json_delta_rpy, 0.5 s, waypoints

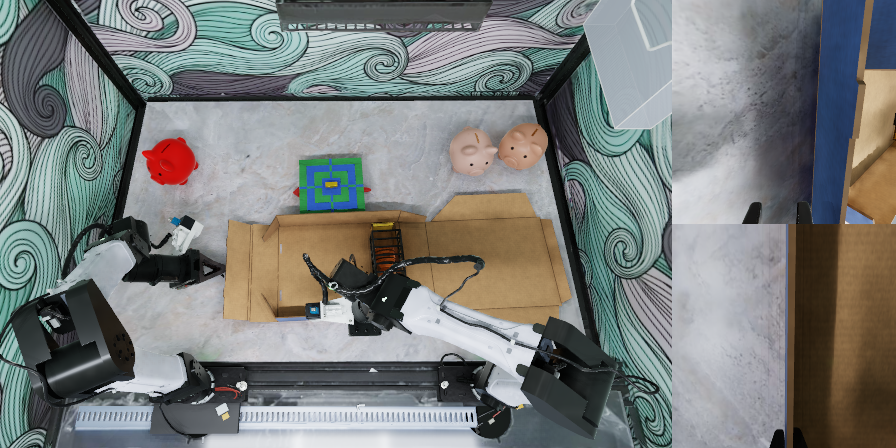R 141 -18 58, -2 28 -96, 100 4 -1, 3. L 242 280 52, 13 -69 -71, 5 -71 70, 16. Camera 39 10 893, 35 0 -94, 0 -100 0

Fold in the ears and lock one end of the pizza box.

{"right": {"position": {"x": -0.1, "y": 1.0, "z": 0.1}, "rotation": {"roll": 0.0, "pitch": 0.5, "yaw": 0.4}, "grip": 0.00}, "left": {"position": {"x": -2.0, "y": -2.0, "z": 2.0}, "rotation": {"roll": -0.8, "pitch": -0.6, "yaw": -0.5}}}
